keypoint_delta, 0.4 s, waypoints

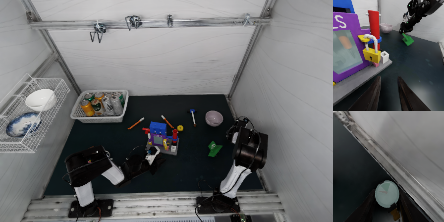R 448 862 535, 45 71 55, 77 1 -64, 44. L -30 821 360, 80 29 53, 58 -10 -81, 33. Camera 879, 0 76 65, 100 1 0

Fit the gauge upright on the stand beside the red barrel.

R500500500507500494493500506 L500500500497501504502500496
